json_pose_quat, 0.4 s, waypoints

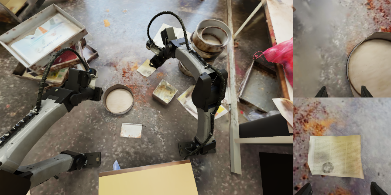R 524 -133 101, 35 37 -86, 72 -69 0, 76. L 333 201 123, 46 -12 -88, -24 -97 1, 46. Camera 52 -14 714, 36 -7 -93, -10 -99 3
{"right": {"position": [0.524, -0.133, 0.101], "rotation": [0.104, -0.888, -0.378, -0.243], "gripper": 0.076}, "left": {"position": [0.333, 0.201, 0.123], "rotation": [0.032, 0.962, -0.116, 0.244], "gripper": 0.046}}

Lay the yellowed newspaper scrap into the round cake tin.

{"right": {"position": [0.543, -0.108, 0.052], "rotation": [0.108, -0.884, -0.393, -0.229]}, "left": {"position": [0.341, 0.191, 0.093], "rotation": [0.030, 0.961, -0.110, 0.252], "gripper": 0.045}}
